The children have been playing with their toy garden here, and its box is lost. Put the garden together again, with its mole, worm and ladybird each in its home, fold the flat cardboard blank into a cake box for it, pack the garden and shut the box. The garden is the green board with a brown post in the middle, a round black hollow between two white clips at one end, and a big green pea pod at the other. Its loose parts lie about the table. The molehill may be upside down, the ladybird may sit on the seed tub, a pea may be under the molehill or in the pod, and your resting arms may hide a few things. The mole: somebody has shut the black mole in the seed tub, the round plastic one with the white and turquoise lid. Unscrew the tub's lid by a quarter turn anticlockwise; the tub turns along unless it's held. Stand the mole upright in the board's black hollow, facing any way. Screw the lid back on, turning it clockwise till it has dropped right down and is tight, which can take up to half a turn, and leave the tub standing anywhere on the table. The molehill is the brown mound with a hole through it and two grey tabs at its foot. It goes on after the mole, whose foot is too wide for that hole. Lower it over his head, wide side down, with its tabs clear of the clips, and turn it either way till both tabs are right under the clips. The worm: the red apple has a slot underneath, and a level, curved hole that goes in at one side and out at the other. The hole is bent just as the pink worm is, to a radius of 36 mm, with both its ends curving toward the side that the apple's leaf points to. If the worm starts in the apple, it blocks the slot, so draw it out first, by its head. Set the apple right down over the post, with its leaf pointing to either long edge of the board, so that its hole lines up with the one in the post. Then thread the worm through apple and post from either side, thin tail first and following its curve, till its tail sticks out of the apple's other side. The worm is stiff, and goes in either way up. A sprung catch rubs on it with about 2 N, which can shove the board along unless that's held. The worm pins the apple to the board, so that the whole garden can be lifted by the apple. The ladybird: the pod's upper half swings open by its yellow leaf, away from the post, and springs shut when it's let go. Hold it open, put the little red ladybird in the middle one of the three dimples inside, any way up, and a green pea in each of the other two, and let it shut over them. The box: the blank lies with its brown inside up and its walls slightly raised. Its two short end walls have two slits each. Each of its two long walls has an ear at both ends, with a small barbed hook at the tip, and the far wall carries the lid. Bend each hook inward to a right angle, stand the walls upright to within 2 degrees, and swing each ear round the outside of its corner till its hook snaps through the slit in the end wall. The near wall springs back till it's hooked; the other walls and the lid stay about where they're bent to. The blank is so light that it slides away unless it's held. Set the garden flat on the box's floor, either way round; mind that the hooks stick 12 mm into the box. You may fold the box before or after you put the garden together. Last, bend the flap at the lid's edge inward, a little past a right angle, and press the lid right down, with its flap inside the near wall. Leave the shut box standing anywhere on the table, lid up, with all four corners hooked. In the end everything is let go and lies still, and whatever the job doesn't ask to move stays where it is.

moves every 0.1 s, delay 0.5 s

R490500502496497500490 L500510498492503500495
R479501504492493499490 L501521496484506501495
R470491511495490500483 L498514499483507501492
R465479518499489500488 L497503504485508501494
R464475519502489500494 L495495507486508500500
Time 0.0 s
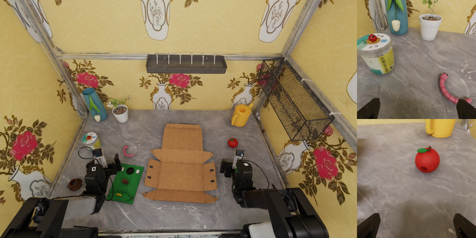C549 R573700356509548587600500490088 L415689354482531593598498520089

R471479515502492500500 L498496505488507500500
R470481514502492500489 L498498504488507500495
R466481513502491500489 L497499503488507500495
R460478516502489500494 L493495505488507501500
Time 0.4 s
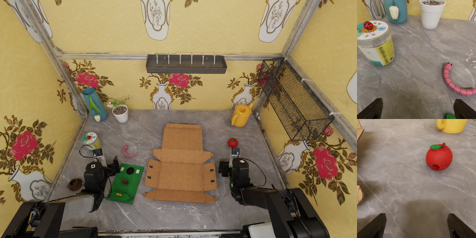C549 R566699358502553585600500498068 L414693354484543589598501517079

R469483513502492500500 L495493505492506501500
R469488511500492499489 L496494505491507500494
R465491508500491499489 L495497504489507500494
R457488510500489499494 L492494507489506500500
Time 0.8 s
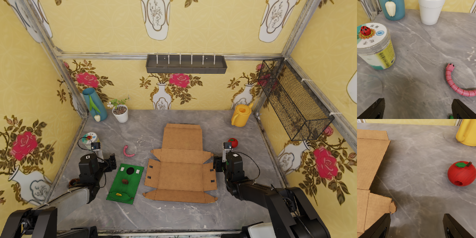C549 R556694362493551585600500508058 L411691356488553584599502513075

R468488509501492500500 L495496506491505500500
R468489507501492500489 L496499504490506500495
R464490505501491499489 L495500503489506500495
R455490505500489499494 L492497506488506500500
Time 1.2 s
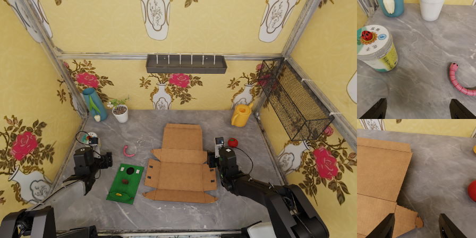C549 R545690365484550585598501518047 L408688358491560580600503509070

R465489506501492500500 L494496505492505500500
R466490504501492500490 L495497504491505500494
R464492501501491499489 L495499502490506500494
R455492500501489499494 L492497505489506500500
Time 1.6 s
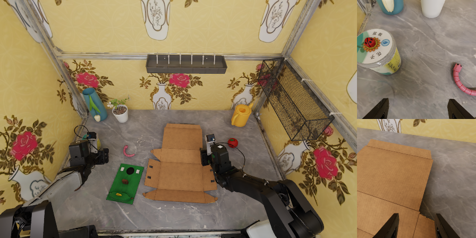C549 R534688367476550583596501527037 L405687361493567574600504506066

R465492501501492500500 L494497504492505499500
R466492500501492500490 L495498503491505499495
R463493497501492500490 L496500502489505499495
R454492495501490500494 L493497505489506499500
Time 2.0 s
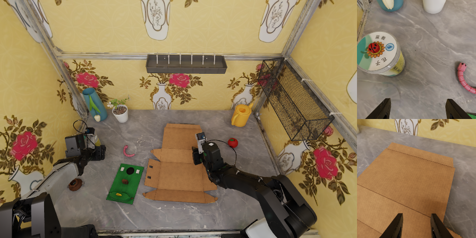C549 R523686367468550580593501536027 L402685363495572569600505503060

R464493497501492500500 L495498503492505499500
R466493496501493500491 L495499500491505499495
R465494494501492500491 L496500500489505499495
R455494491501490500500 L493498504489505499500
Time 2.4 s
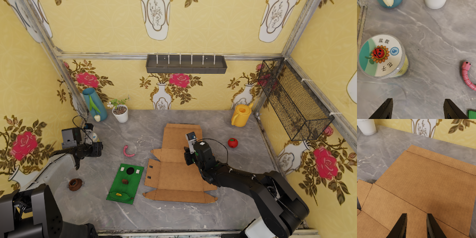C549 R511685366461550577589501545018 L399683365496578563600506499056

R465494494501492500500 L495498502492504499500
R466495493501493500493 L496500499491504498500
R465496490501492500493 L496501499489505498500
R456496486501490500500 L493499503489505498500
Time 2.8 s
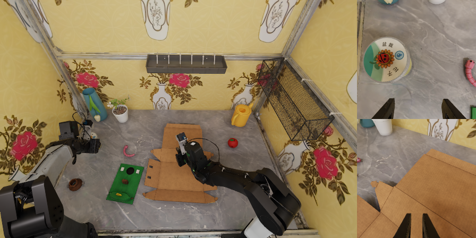C549 R500684363454550573585501553007 L397682367498583556600506495052

R466496490501493500500 L495500501491504498500
R467496489502493500500 L496501498491504498492
R466497487502492500500 L497502497490504498492
R459497483502491500500 L494500501489505498495
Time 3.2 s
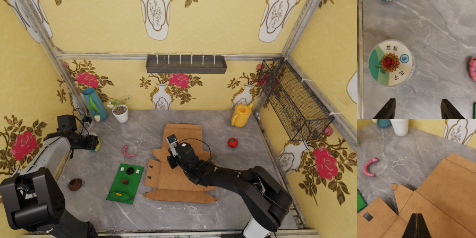C549 R489683360447550569580501560000 L394681369499587550600506492052

R467496487502493500500 L496500499491504498500
R468496486501493500500 L496501498491503499500
R467498484501493500500 L496502497490503499500
R460499479501491500500 L493501502490504499500
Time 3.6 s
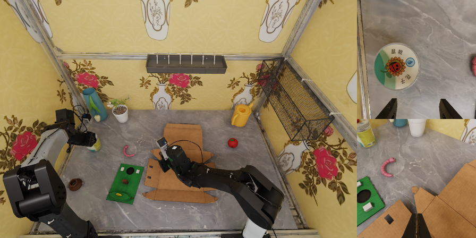C549 R479684355442550564574501567000 L392680371500590543599505489044

R466500482501492500500 L493502501491503499500
R468501481501492500500 L493503498490503499493
R468501479501492501500 L493503496490503499493
R462501474501491501500 L491502499490503500500
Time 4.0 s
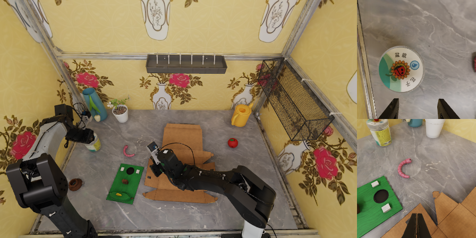C549 R469684350436550559568501573000 L390679373502593537599504486044

R467500478501492501500 L493503497491502500500
R467499478502492501500 L493504496490502500500
R468500477502492501500 L494504496490502499500
R464502472502491501500 L492504498490503500500
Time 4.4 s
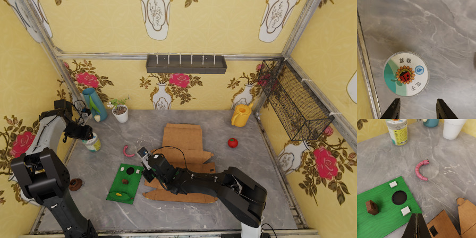C549 R459685343432550553562501578000 L388678377503595532598503483038

R469502475501492501500 L494505495490502499500
R473502478501494501500 L496506492492502499500
R478501483502495502500 L498506491493501499500
R479501484502495502500 L498505493495500499500
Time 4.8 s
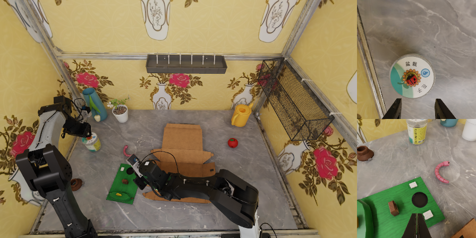C549 R450687334427550547555501584000 L385678379503596528598502481038

R480502485502496502500 L498504496496500500500
R481498488502496503500 L498504497497500500500
R482495491502497504500 L498504496497500500500
R484493493502497504500 L498504497
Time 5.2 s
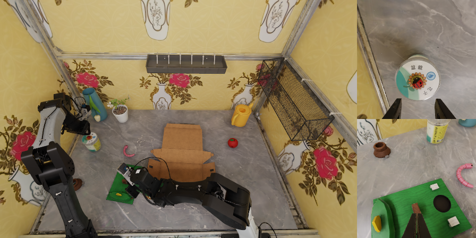C549 R442690326424551541548501588000 L384678380503597523598502479038

R484493493502497504500 L498504497
R484494493502497503500 L498504497
R486494494502498503500 L498505497
R487495495502498503500 L498505497497500499500
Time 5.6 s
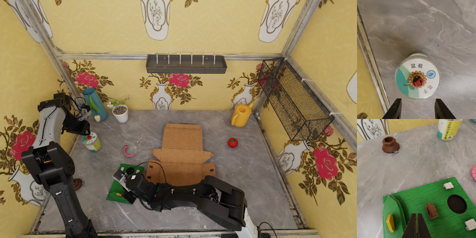C549 R439693321423552538544501590000 L383678380503597523598502479038

R489496495502498503500 L499504497
R489496496502498503500 L499502497
R490494497502499503500 L500500498
R490493498502499503500
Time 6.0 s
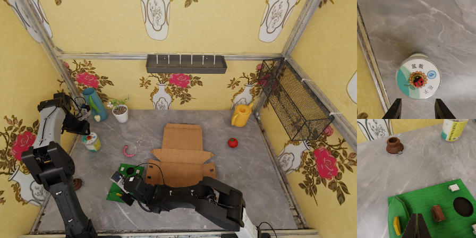C549 R437693319422552536543501590000 L383678380503597523598502479038

R490493498502499503500
R491493499502499503500
R491493499502499503500
R492494499501499503500
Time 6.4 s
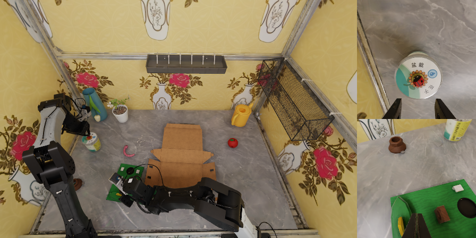C549 R437694318422552536542501591000 L383679379503598520598501479038

R495496500
R498498500
hold
hold
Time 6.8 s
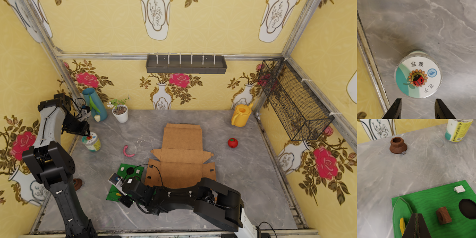C549 R435693318422551536542500591000 L383679379504598520598501479038

hold
hold
R500503500501500500500
R499504501501500501500
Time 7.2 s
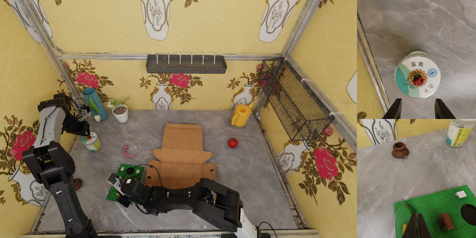C549 R434692318420549536541501591000 L383679379504598520598501479038

R501510501
R502516500
R504518500
R506520499499500498500
R507519499499500497500
R507516499
R506513498
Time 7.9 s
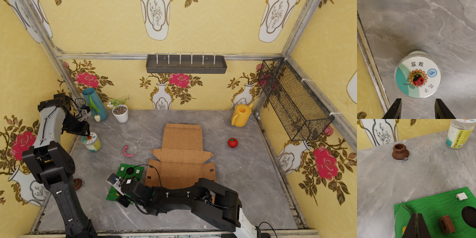C549 R433692318419547536541501591000 L383679379504598520598501479038

R506513496499501497500
R506511493500501497500
R506509489501501497500
R506507488503502496500
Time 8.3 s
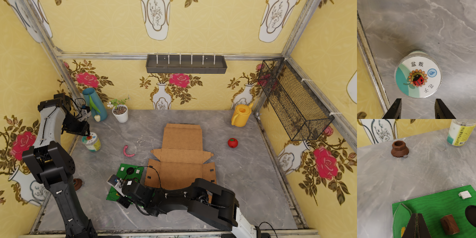C549 R433696318419547536541500591000 L383679379504598520598501479038

R506504489505503496500
R505503486506502496500
R505501484507502496500
R505502482508502497500
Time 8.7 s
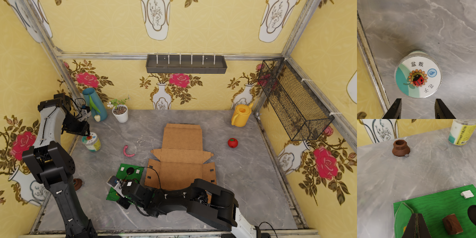C549 R433696317419547536540500592000 L383679379504598520598501479038

R505503481508502497500
R505505483508502497500
R505507486507503497500
R507507493506503497500
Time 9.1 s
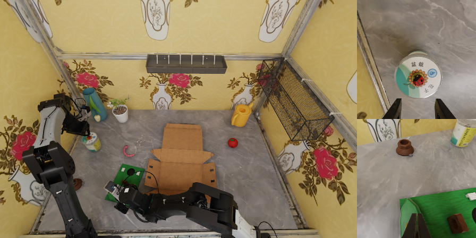C549 R432696312420546538541495591000 L383679379503598520598501479038

R508512495505503497500
R508515497505503496500
R508518497504503496500
R508514499503503496500
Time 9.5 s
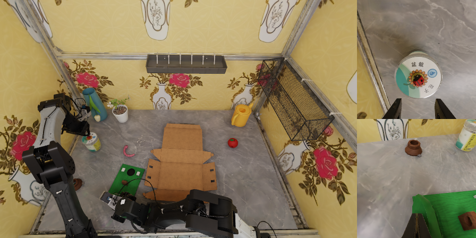C549 R430695305420543541539488591000 L383679379503598520598501479038

R508512499503503497500
R508512499503503497500
R508512499503503497500
R509514499502502497500
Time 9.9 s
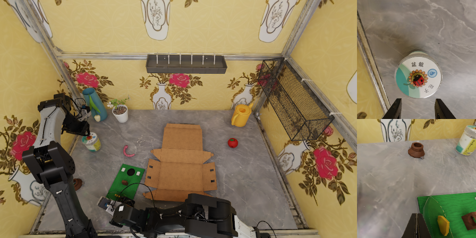C549 R430697302420542542539484590000 L383679379503598520598501479038

R509514500501502496500
R509513502501502497500
R508511502501503497500
R508510502501503497500
